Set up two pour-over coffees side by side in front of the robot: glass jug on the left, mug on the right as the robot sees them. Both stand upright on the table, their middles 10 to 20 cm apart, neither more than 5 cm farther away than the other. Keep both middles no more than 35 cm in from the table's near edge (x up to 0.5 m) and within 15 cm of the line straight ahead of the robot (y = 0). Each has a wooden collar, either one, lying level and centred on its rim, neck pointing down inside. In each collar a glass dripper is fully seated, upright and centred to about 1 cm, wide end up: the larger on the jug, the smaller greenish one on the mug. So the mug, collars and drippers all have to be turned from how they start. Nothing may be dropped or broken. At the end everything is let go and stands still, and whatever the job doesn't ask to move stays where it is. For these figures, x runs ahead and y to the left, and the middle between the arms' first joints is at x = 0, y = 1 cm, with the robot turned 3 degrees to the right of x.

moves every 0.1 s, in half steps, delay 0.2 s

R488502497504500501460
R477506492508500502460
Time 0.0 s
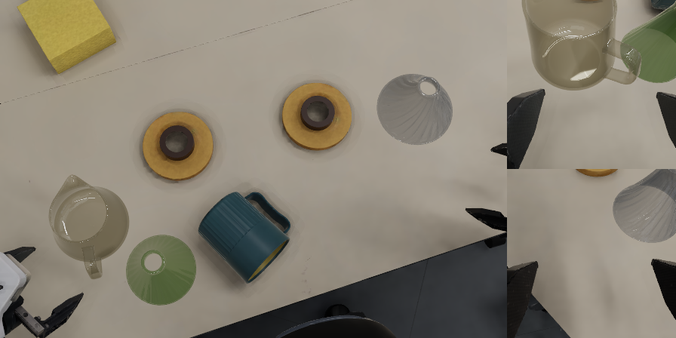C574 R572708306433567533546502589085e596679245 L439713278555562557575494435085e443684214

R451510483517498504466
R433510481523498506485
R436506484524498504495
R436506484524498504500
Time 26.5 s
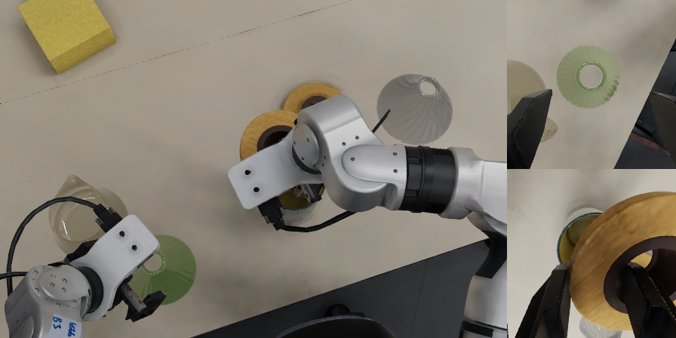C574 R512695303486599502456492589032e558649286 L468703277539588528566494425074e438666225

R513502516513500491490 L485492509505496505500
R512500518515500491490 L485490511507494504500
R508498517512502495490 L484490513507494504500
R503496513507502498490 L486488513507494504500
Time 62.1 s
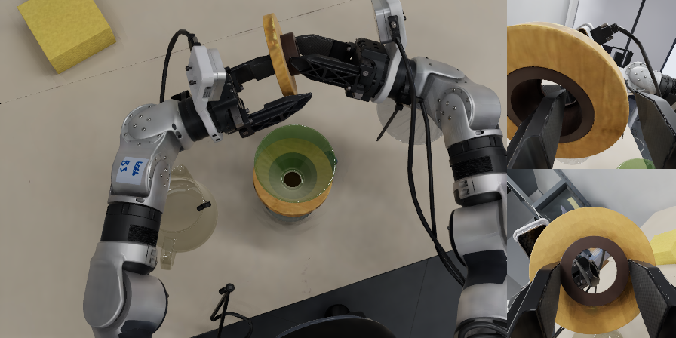C574 R510673334403481518500567574048e564676283 L514670326593481532526474407051e467677264

L500498500502500499460
L500498498500500500463
L500498498502500500467
R501504502 L500498498500502500467
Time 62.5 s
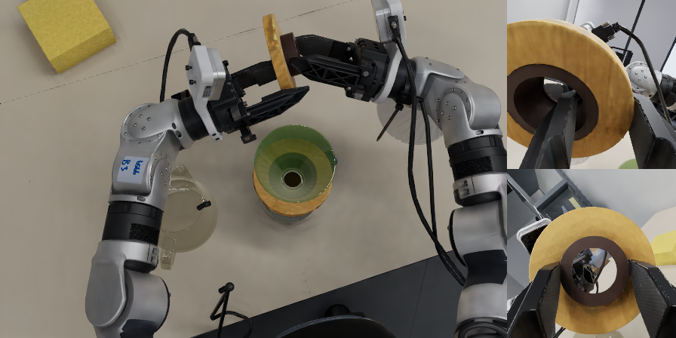C574 R510673334403480517499567574048e564676283 L514670326593481532526475407034e467677265

R501504502 L500500498500502498467
hold
hold
hold
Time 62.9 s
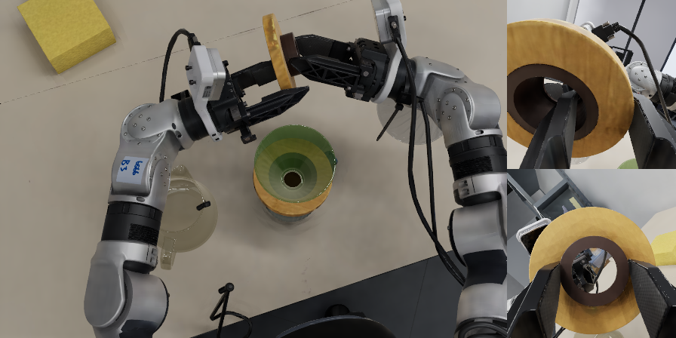C574 R510673334403480517499567574048e564676283 L514670326593481532526475407034e467677264

hold
R502502500500502498527
R500502500500502498527
R500498498502500500521
R499492496 L499500506
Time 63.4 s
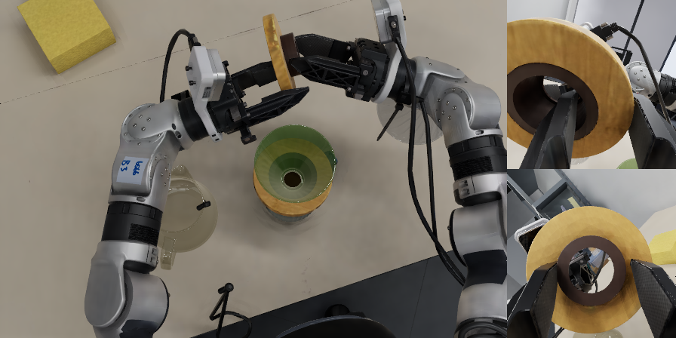C574 R510674335403482518501567574061e564676283 L514670325593480530525475406033e467677264

R501494496 L499500506
R498496500 L499500504
R499498498
hold
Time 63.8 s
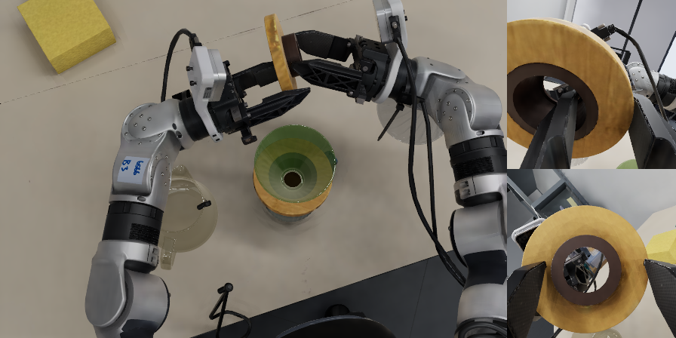C574 R511673335403481518501567574073e564676283 L515670326593480530525475406033e467677265

hold
R511504499 L488502497
R524506496 L479504493500500502490
R543512494501502490500 L466510487499500512490
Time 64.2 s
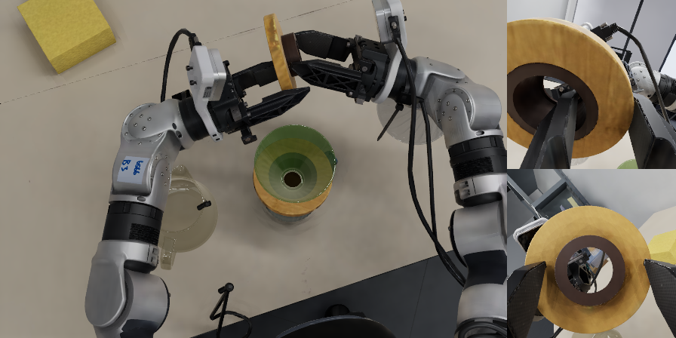C574 R510673334403481518500567575073e564676283 L514670326593480531526475407033e467677264

R553516493502502482500 L459516481497502520490
R545518493505500472500 L468522481496504532490
R533524494507500463500 L478526482494504540490
R528528497507500456500 L484526483493504544490
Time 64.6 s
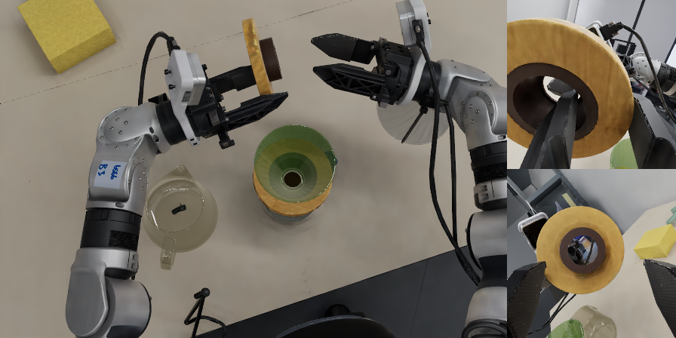C574 R518675334403486519505565576073e569676281 L508671324594488532528477407033e462675262

R525524498507502454500 L483524485494504546490
R527528501507502454500 L483526487493502546490
R529528499507502454500 L479526486493502546490
R531528502508502452500 L477528486493502546490
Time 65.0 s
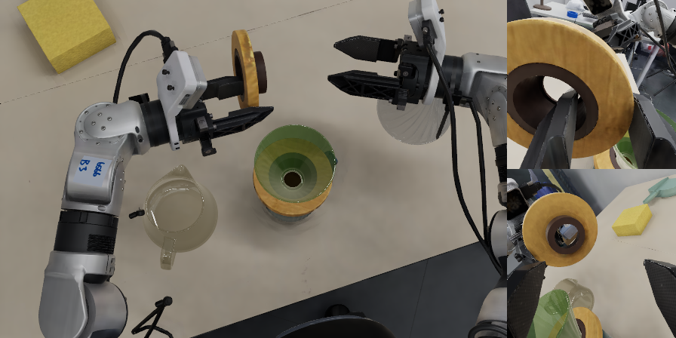C574 R523678333402510519521558579073e573671281 L504674321595514529531482407033e457670261

R531528502508504452500 L476528488493502546490
R532528502508504452500 L474528487492502548490
R533528500507504454500 L472526489492500548490
R539530502507504454500 L469530486493500546490
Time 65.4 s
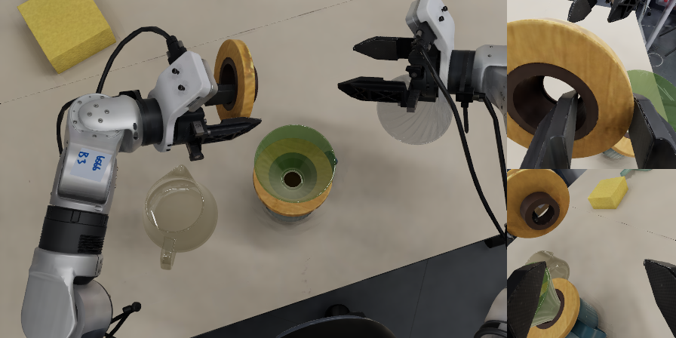C574 R528681333408535520535545582073e576667280 L501677319588540526533489406033e455663261

R545532503507506454500 L465532483493500546490
R560540507507506454500 L462534480493500544490
R572546508505508456500 L460532478494498542490
R562536508504506468500 L467526483496498532490
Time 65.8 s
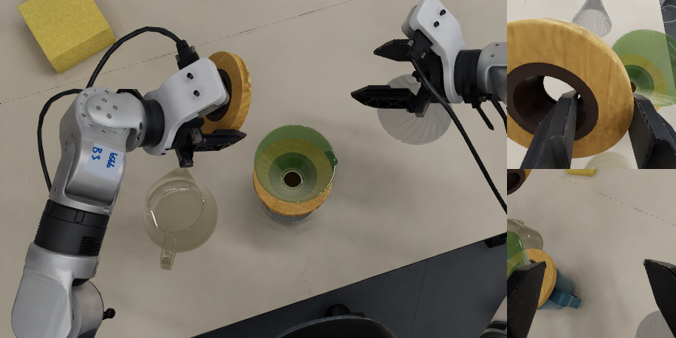C574 R534686333421556524546530583073e578663279 L497681316574563523533495406033e455657260

R562534508503506472500 L469524484496498530490
R570540508504506470500 L469524484496498530490
R579544508504508470500 L465522483496498530490
R580546508504508468500 L466524481496498532490
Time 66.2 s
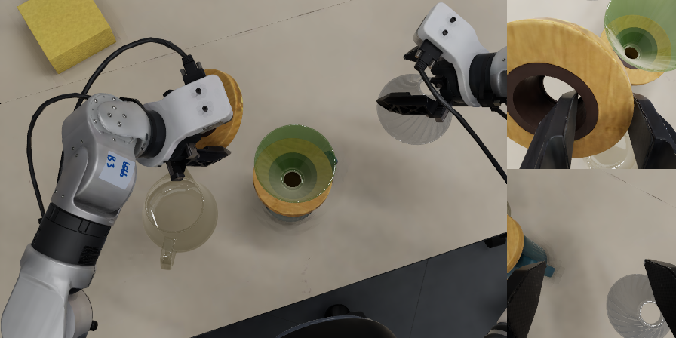C574 R544692333434570526553518583073e580662278 L492685312560578520533499406033e454654259

R582544509504508468500 L462526480495498536490
R570536508505506472500 L467522483496498530490
R556528506503506480500 L461526482496498534490
R546522506502506484500 L456528478496498538490
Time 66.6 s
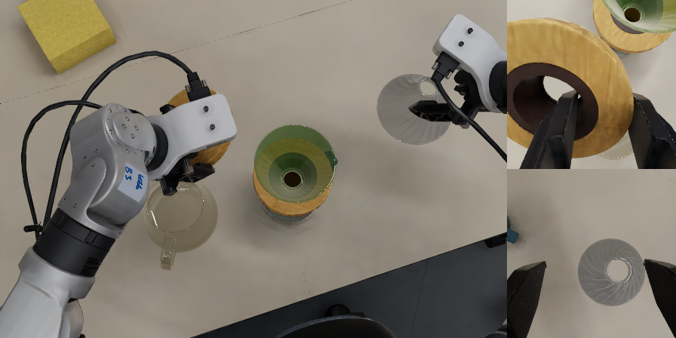C574 R556699334448580530557507582073e582662276 L488689307544588517531502405033e453652257

R536514505501506488500 L453528476495498542490
R526508504500506492500 L456528478496496540490
R520504503501506496500 L465522485498496532490
R517502504501506496500 L468518490499496527490
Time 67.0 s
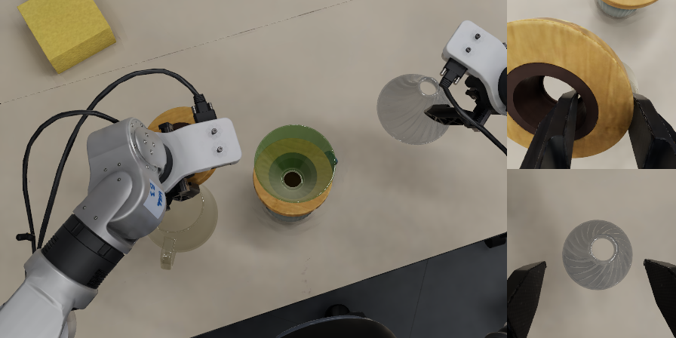C574 R561702334454583530557502582073e583662276 L482694302524596513528506404033e452649256

R514500503 L473514493500496523490
R514500503 L474510496501496519490
R512500503 L476508498502496517490
R508500502 L480508499500498515490
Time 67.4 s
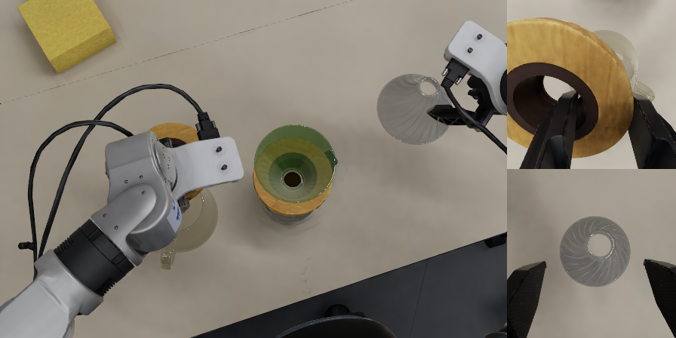C574 R562703334455584531558501581073e583662276 L478697299509599510526508404033e453648256

R504500501 L477508500502496515490
L480508499502498515490
L485504502503498511490
L488500507502496507490
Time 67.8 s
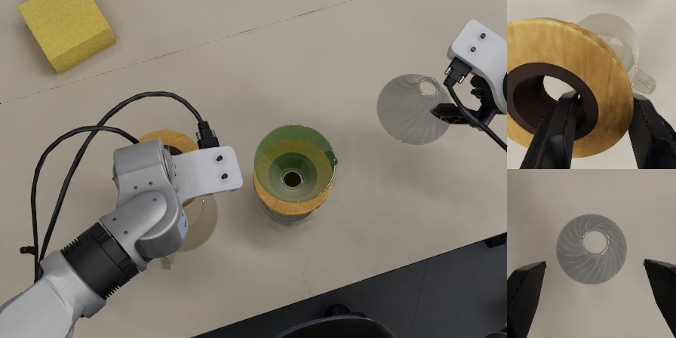C574 R563703335456584532559500581073e583662275 L476699297501600509525509404033e453647256

L491498510503496503490
L491498510
L491498510
L491498510
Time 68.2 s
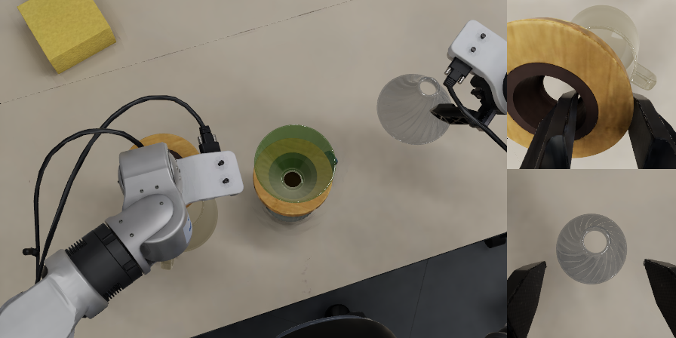C574 R563703335456584532559500581073e583662275 L475699296498600509524509403033e454647256

L492498508
L497500503
hold
hold
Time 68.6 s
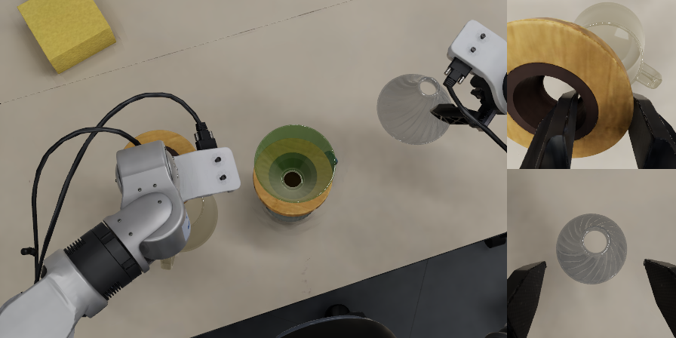C574 R563703335456584532559500581073e583662275 L474699297497599510526511404033e454647256

hold
hold
hold
R497506503500500500475 L504506493
R492512508500500502475 L508512485
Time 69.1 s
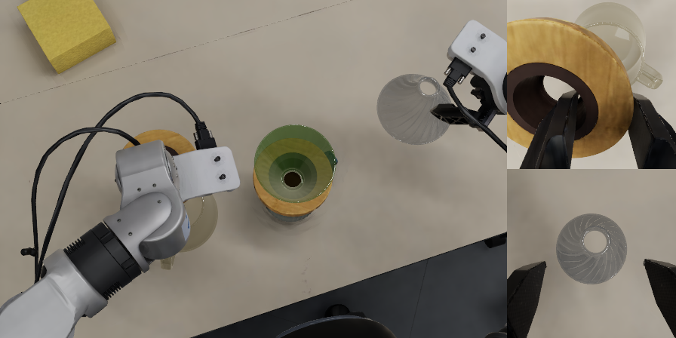C574 R563703335457584532559500581073e583662276 L474699297497599510526511404033e453647256

R486524513500500502487 L515524473
R483528516 L519530468
R488524514 L518526470499500498490
R491522512 L511522480
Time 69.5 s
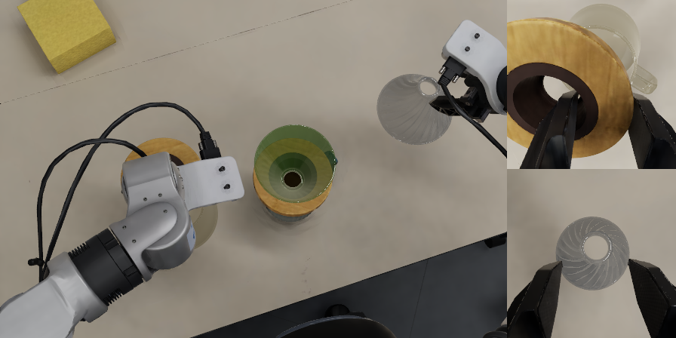C574 R561706336455584531559501580049e581664277 L476702295497599511526511404033e453649256

R491520510 L510522486
R489518510 L507522489
R494512507 L506516491
R495508505 L505514495
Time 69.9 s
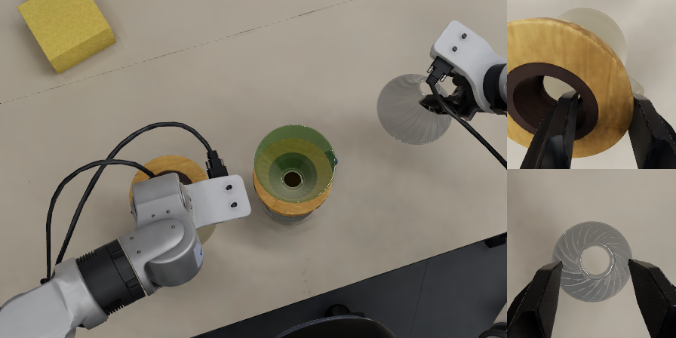C574 R559709338455584532560502580049e579666278 L478706291497599511526511404033e452652256

R495506503 L503514497
R493508502 L503518497
R495506503 L503512497
R496504501 L504510499
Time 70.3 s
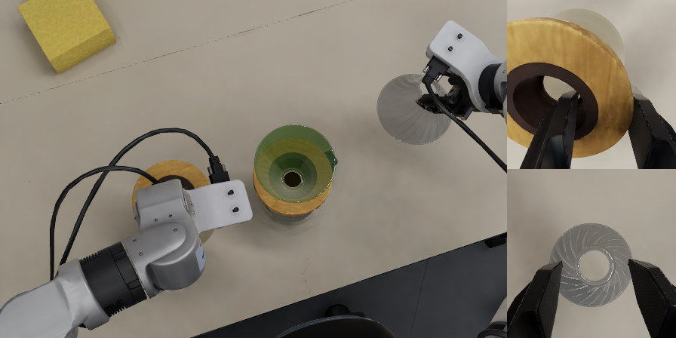C574 R558711339456584532560501580049e578666279 L478709291497599511526511404033e452654257

L504508499
L503506497
hold
hold
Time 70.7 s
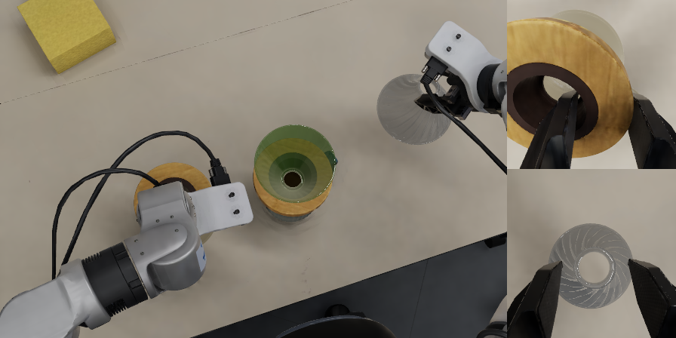C574 R558711339456584532560501580049e577667279 L478711290497599511526511404033e452656257

hold
hold
hold
hold
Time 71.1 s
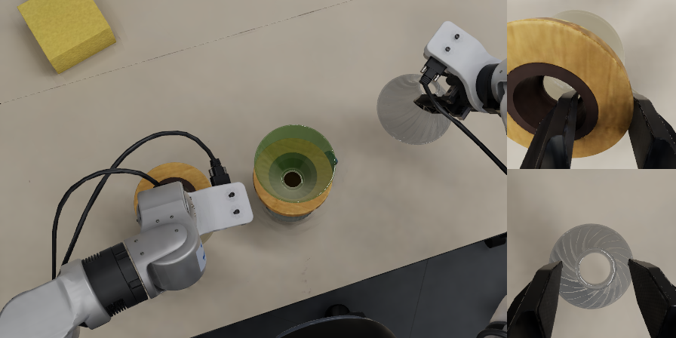C574 R558711339456584532560501580049e577667279 L478711291497599511526511404033e452656257

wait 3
R500500500498500500460 L500500500500500498518
R500500500498500500460 L500500500500500498518
R502502500498500500467 L500500500500500500515
R502502499500500500470
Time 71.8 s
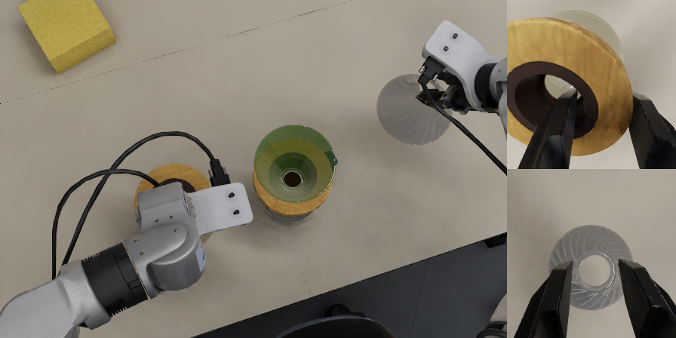C574 R558711339456584532559501581032e577667280 L478711290498599511527511404041e452656257

R502502499500500500470
R502502499500500500470
hold
hold
